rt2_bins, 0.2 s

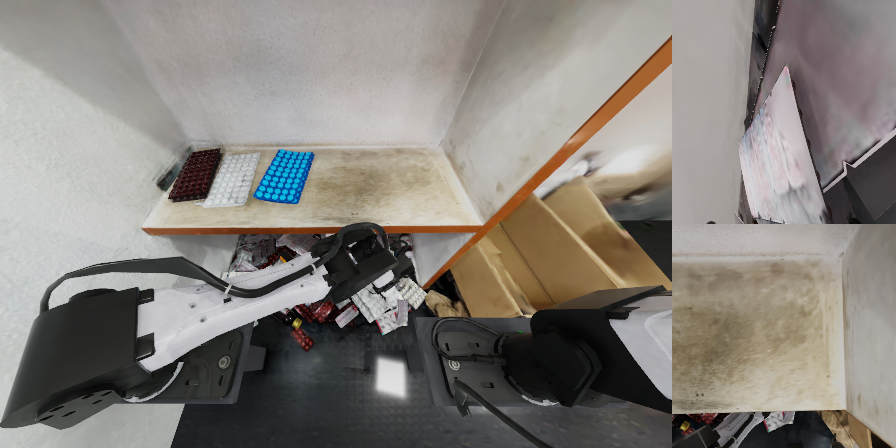R 281 -175 690, 49 -1 -87, 0 -100 1, 43. L 355 -87 34, 86 30 -42, -38 -18 -91, 51. Camera 1 1 688, 58 1 -81, 0 -100 -1

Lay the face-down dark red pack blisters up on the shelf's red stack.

0 128 128 128 128 128 128 138 131 129 128 131 125 129 110
